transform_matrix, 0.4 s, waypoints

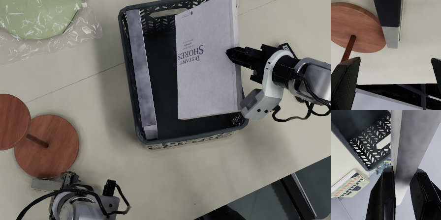R 347 -180 221, 72 33 -61, 21 73 65, 15. L 252 212 103, 37 32 -87, -81 58 -13, 69. Camera 151 37 833, 24 -10 -97, -39 -92 0
right matrix: -0.665 0.209 0.717 0.347 0.591 0.735 0.333 -0.180 -0.458 0.645 -0.612 0.221; gripper: 0.015
left matrix: -0.463 -0.806 0.369 0.252 -0.753 0.577 0.316 0.212 -0.467 -0.131 -0.874 0.103; gripper: 0.069

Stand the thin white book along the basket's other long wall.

right matrix: -0.765 0.266 0.586 0.358 0.406 0.906 0.118 -0.180 -0.500 0.328 -0.801 0.189; gripper: 0.000
left matrix: -0.468 -0.803 0.369 0.252 -0.752 0.581 0.312 0.212 -0.465 -0.131 -0.876 0.104
